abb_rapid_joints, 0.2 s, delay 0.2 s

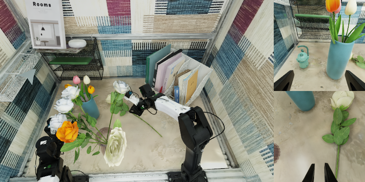R joints 27 106 76 -27 -29 -21, 364 -21 114, 17 65 -74, 86 -47 -21, 20. L joints 11 20 7 8 11 1, 265 324 197, 100 1 -10, 1 -100 1, 92. Camera -109 -34 886, 63 -3 -78, -4 -100 0
T_ROB_R: MoveAbsJ [27.2,106.0,75.9,-27.4,-29.2,-21.1], vmax, fine, tool0;
T_ROB_R: g_MoveTo 19.8;
T_ROB_L: MoveAbsJ [11.1,19.5,7.1,8.1,10.6,0.7], vmax, fine, tool0;
T_ROB_L: g_MoveTo 92.4;

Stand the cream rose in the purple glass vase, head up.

T_ROB_R: MoveAbsJ [27.8,120.9,99.5,-45.5,-22.9,-22.0], vmax, fine, tool0;
T_ROB_R: g_MoveTo 19.9;
